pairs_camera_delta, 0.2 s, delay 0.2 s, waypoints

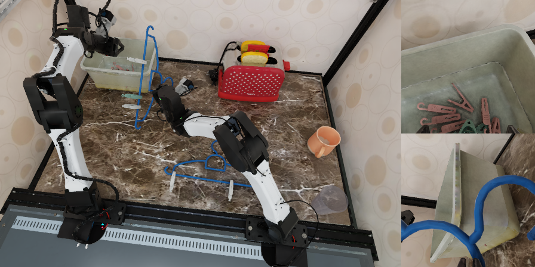R -159 -182 918, -38 -67 63, 30 56 77, 6. L -335 -347 932, 30 -25 92, 91 36 -20, 58. Camera 837, 3 -51 -86

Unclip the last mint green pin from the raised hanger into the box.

R: position x=+1 y=-1 z=+0 rotation rx=+0.2 ry=-0.2 rz=+0.2 grip=-6 | L: position x=+0 y=+36 z=-30 rotation rx=-0.3 ry=+0.4 rz=+0.1 grip=+26
